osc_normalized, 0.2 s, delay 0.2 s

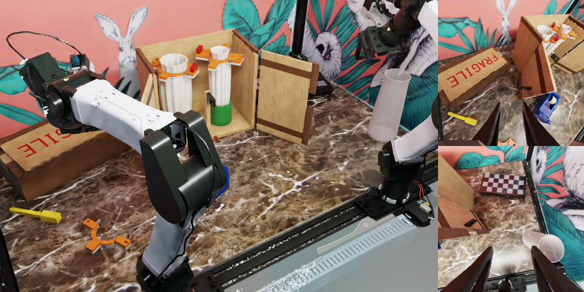R 223 -372 273, 59 -11 -80, -18 -98 0, 63. L 331 292 257, 66 -46 -59, -48 -86 14, 35. Camera -474 480 797, 67 -40 -62, -51 -86 0

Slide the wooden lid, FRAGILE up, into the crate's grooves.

[0.000, 0.000, 0.000, 0.000, 0.000, 0.000, -0.30, 0.147, 0.089, -0.034, 0.009, 0.027, 0.144, 0.31]
